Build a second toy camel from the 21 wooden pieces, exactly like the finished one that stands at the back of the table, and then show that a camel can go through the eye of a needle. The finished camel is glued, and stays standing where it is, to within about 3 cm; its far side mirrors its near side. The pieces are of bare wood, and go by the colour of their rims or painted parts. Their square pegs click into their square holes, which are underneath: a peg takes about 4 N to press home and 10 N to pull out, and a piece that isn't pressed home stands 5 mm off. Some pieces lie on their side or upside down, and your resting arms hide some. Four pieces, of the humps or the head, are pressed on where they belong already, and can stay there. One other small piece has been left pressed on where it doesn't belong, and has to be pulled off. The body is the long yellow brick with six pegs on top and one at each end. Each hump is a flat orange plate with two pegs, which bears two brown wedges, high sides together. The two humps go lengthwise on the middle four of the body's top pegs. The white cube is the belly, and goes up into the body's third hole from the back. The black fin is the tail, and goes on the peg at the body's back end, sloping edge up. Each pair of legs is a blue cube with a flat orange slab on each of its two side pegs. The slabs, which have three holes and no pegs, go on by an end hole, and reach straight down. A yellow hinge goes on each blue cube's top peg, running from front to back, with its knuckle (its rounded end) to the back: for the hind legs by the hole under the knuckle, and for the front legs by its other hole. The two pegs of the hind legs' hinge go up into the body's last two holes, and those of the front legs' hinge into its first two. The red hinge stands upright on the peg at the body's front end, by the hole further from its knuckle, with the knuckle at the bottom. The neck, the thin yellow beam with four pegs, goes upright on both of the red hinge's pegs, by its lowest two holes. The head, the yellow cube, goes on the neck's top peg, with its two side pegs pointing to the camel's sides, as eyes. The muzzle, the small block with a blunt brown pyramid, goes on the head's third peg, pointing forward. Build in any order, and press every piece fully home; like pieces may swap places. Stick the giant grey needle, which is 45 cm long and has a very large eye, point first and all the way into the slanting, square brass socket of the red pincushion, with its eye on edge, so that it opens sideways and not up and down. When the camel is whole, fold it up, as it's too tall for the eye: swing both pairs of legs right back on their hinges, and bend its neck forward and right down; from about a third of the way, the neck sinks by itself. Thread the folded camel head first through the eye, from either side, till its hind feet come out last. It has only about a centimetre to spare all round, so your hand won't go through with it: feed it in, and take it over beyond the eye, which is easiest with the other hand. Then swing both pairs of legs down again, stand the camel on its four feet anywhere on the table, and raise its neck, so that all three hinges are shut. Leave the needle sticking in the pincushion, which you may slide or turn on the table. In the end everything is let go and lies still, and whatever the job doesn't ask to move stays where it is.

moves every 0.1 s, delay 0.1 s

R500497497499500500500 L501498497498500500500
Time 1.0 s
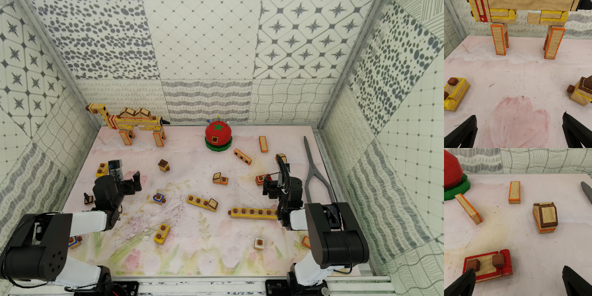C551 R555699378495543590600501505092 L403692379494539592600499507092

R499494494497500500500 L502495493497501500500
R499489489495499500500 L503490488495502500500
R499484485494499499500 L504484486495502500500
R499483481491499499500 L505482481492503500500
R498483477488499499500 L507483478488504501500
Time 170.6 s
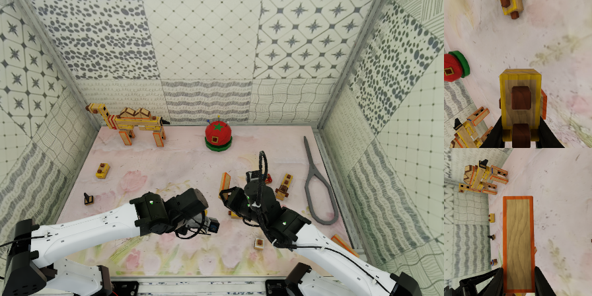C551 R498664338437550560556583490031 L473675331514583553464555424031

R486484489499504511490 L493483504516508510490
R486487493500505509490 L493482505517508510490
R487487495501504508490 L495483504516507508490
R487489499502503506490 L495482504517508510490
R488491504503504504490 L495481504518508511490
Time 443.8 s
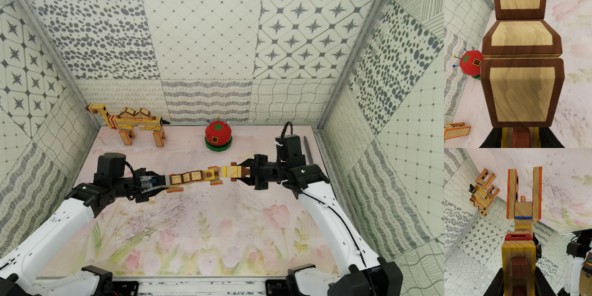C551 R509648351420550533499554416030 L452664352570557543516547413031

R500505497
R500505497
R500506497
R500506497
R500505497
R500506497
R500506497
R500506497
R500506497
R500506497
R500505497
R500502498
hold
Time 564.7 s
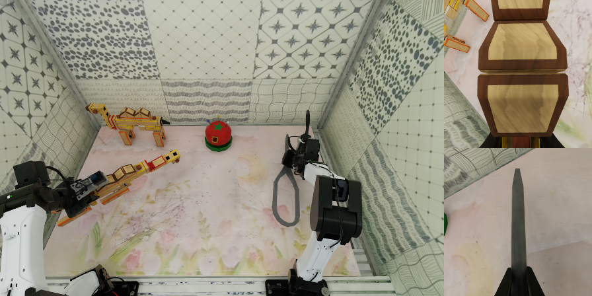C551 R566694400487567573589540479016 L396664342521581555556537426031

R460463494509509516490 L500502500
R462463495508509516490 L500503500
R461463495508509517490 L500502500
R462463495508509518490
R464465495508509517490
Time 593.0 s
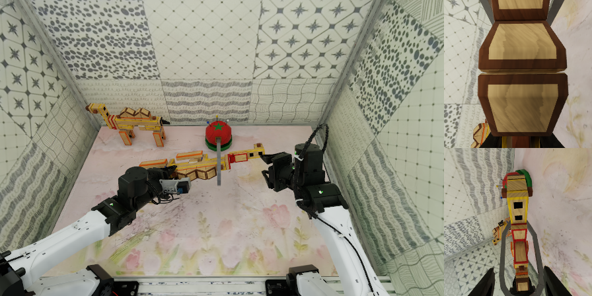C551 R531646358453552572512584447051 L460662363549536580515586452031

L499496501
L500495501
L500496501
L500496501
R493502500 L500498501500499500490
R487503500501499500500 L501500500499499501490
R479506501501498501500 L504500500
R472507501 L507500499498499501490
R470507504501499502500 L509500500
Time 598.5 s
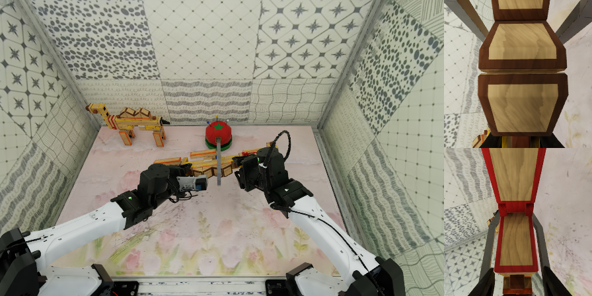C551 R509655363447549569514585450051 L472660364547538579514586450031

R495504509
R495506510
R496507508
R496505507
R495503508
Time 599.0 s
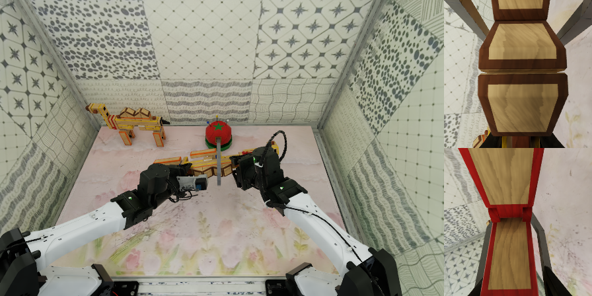C551 R507657365447548570513586450051 L473660364547538580514586451031

R496504507
R497504506
R497502505
R498501504
R498501504
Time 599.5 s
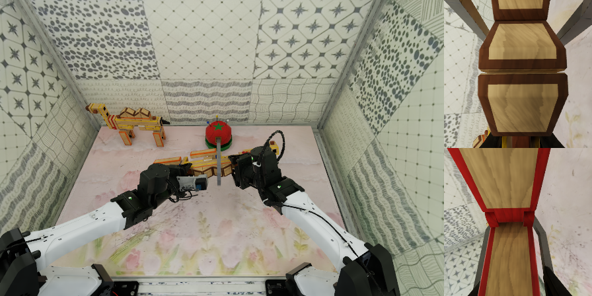C551 R506658367447548570513586451051 L473660364547538580514586451031

R499501503
R499501503
R499501503
R499501503
R499501503
R499500502
R500498502
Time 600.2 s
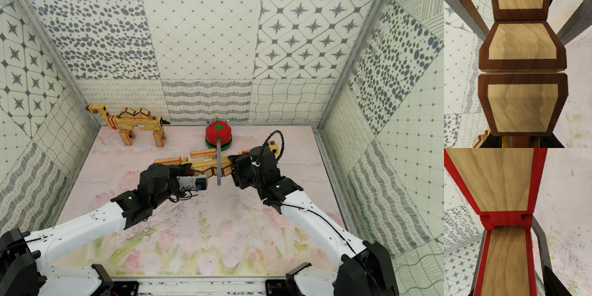C551 R506659367448549570514585450051 L473660364547538580514586451031

R500497501
R500497501
R500497501
R500497501
R500497501
R500497501
R500497501
R500497501
R500497501
R500497501
R500497501
R500498501
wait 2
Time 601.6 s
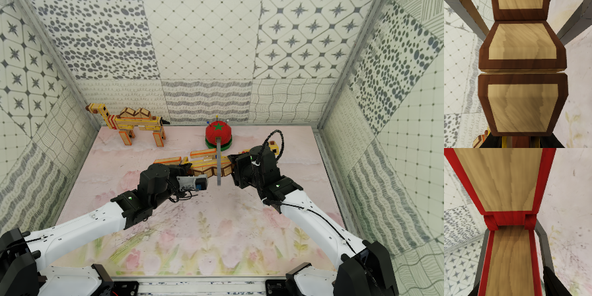C551 R506658367448549570513586450051 L473660364547538580514586451031

hold
R500497500 L500502499
R500493501 L499504499498500501490
R501494500501500500460 L499504499
R501499499500500500460 L499503499
R499490500503500502468 L497518495495501505519
R497478502507500505470 L494531492491502510519
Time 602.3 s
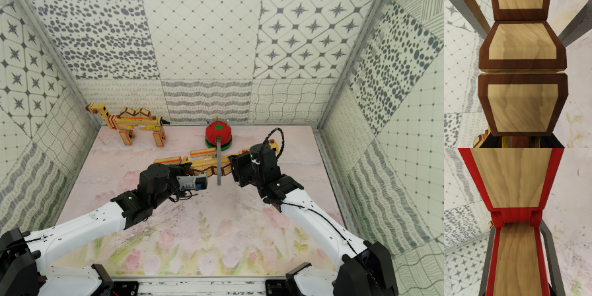C551 R506656368447548570513586451031 L473660364547537580515586451032

R496467504510500507470 L491544489488502514518
R493452508515499511470 L488561484483502519500
R493454508515499510490 L489559484483502519500
R494456508515499509490 L489557484484502518500
R494458508515499509490 L486555480484502518500
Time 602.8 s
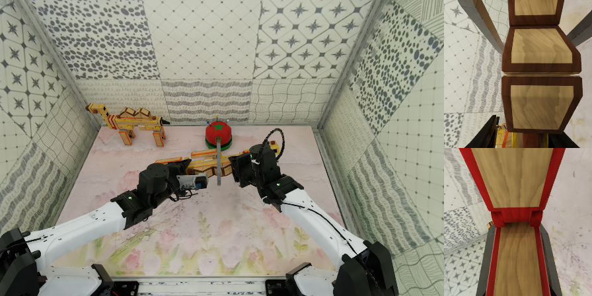C551 R506657368448549570513585450031 L473658365548535581517586452049

R494460508514499509490 L482552476484502518500
R494461508514499508490 L478549469484502518500
R494463508513499508490 L474546463484502518500
R494465508513500507490 L472542459485502518500
R495467508512500507490 L471539459484501519500
R497469508512500506490 L473536464484500519500
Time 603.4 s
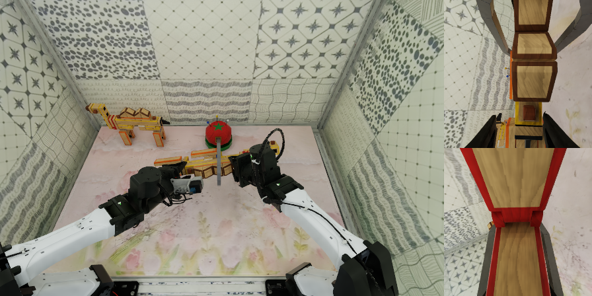C551 R506657368449549570513585450031 L469652357550533580517587454049

R498469507512499506490 L476538469483500521500
R499470506512499506490 L480539475483500521500
R500472505511498506490 L482537479484500520500
R501473505511498505490 L484540482484500519500
R503475504510498505490 L485545484485501518500
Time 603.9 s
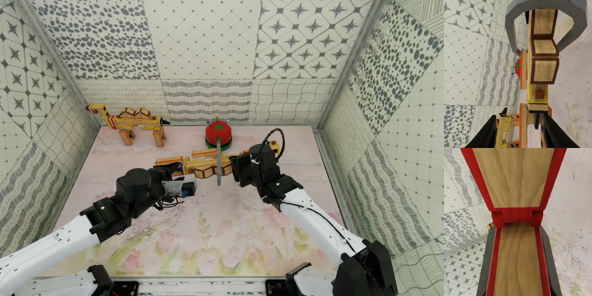C551 R507657369450549571513585450031 L466645353548534581517587453049

R503476503510498505490 L487547485485501518500
R503476503510498505490 L488547486486501517500
R503475502510497505490 L488545486486501517500
R505476502510498505490 L489543487487501516500
R507476502510498505490 L489542487487501516500
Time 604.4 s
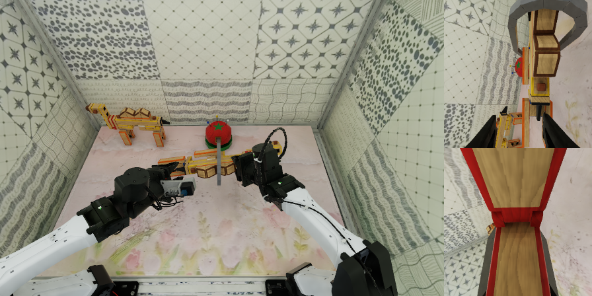C551 R509658369449550570513585449031 L465645352548535580517586452049

R508476501510498504490 L489541487487501515500
R509476501510499504490 L489541487487501515500
R509476501510499503490 L489541487487501515500
R509476500509498503490 L490541488487501515500
R509477500509498503490 L490541488488501515500
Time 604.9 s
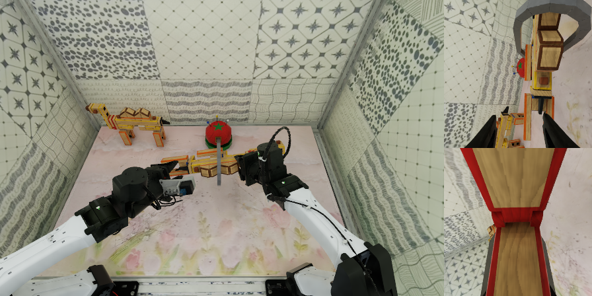C551 R512658370449550570513585449031 L465643352549533581519586453049

R510477499509498503490 L490541488488501515500
R510478499509498503490 L490541488488501515500
R509478499509498502490 L491540489488501515500
R509478499509498502490 L491540489488501515500
R509479498508498502490 L492540490488501515500
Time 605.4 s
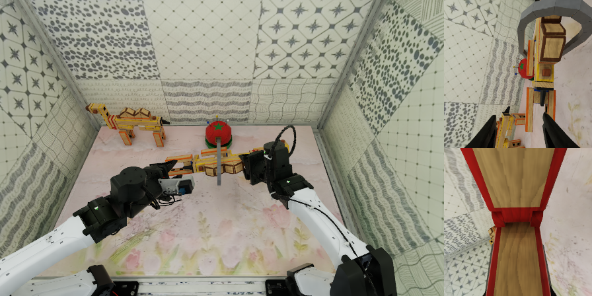C551 R516658370449550571513585449031 L465642352549532581520587454049

R510479498508498502490 L492541490488501515500
R510479498508498502490 L492542490488501515500
R510480499508498502490 L492543490488501515500
R509480499508498501490 L492543490488501515500
R509480498508498501490 L492543490488501515500
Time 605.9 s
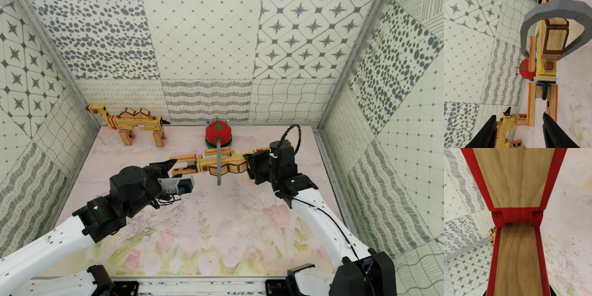C551 R519657371449550570512585449031 L465641352549532581520587454049

R510481498508498501490 L492542490488501515500
R511481498508498501490 L492542490488501515500
R511482499508498501490 L492541490489501515500
R510482499508498501490 L492541490489501515500
R509482499508498500490 L493541491489501514500
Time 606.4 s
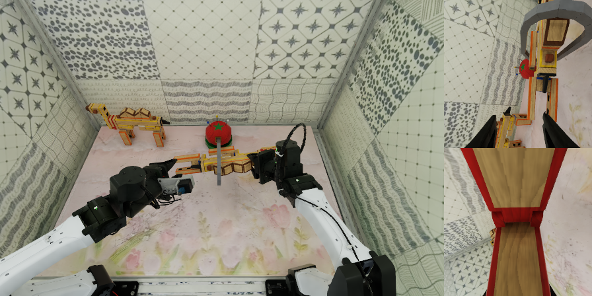C551 R523657371449550570512585449031 L465641352549532581520587454049

R509482499508497500490 L493540491489501514500
R509482499508497500490 L493540491489501514500
R510482499507497500490 L493540491489501514500
R509483500507497500490 L493539491489501514500
R509483500507497500490 L493539491489501514500
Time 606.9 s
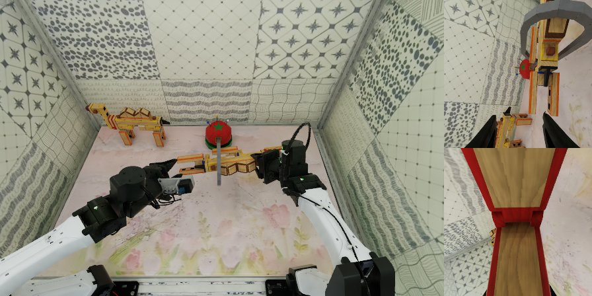C551 R526657371448550569512585448031 L465641352549532581520587454049

R508483500507497500490 L493538492490501514500
R508483500507497500490 L493537492490501513500
R507483501507497500490 L493537492490501513500
R507483501507497499490 L493537492490501513500
R506483501507497499490 L493536492490501513500
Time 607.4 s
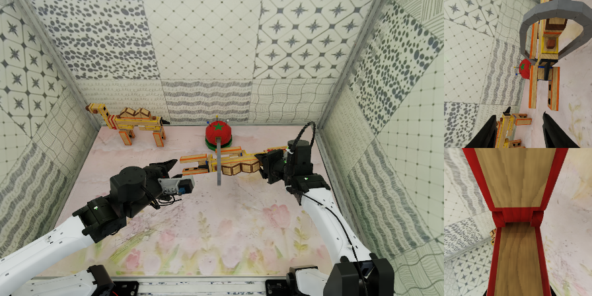C551 R529658371447550569511585448031 L465641352549532581520587454049

R506484501507497499490 L493536492490501513500
R506484502506497500490 L494534493491501512500
R505485502506497500490 L494533493491501512500
R503485502506497500490 L494532493491501511500
R501485501507497500490 L494533493491501511500
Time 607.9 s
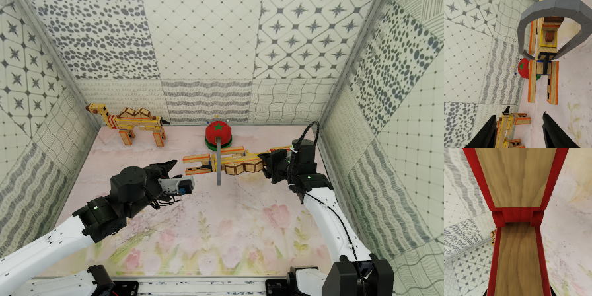C551 R532658371447550568511584447031 L465642352549533581519586453049

R500484501507497499490 L494533493491501511500
R500485501507497499490 L494533493492501511500
R499484501507497500490 L494533493491501511500
R498479503509497501490 L494533493491501511500
R498478504509497502490 L494532493492501511500
